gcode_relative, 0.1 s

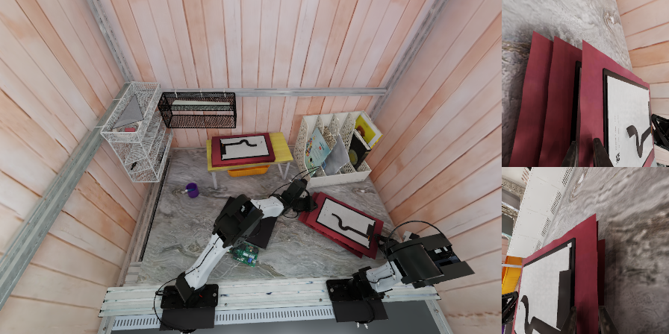R 175 -452 56, 88 11 -46, -34 -53 -78, 18. L 328 -221 57, 12 -85 -52, -34 -53 78, 13. Camera -104 103 896, 62 -4 -78, -4 -100 2

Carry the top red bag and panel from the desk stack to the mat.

T1 G91 G1 X-0.2 Y0.1 Z0.5 A0.1 B0.1 C0.2 S15.2
T2 G91 G1 X-0.6 Y-0.2 Z-0.4 A0.0 B0.0 C0.0 S10.3
